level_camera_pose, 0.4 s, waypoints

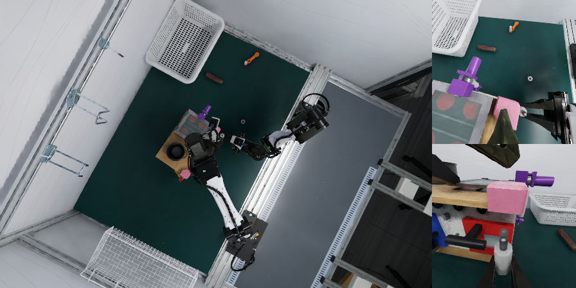R 37 1248 90, -91 10 40, 40 -3 91, 17. L -7 1139 106, 23 71 67, 95 0 -33, 0. Camera 1378, 0 100 4, 100 0 0
R509812272409510540540497591017 L498785276523571567595500467000

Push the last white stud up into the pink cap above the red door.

R509812273409508540540499592000
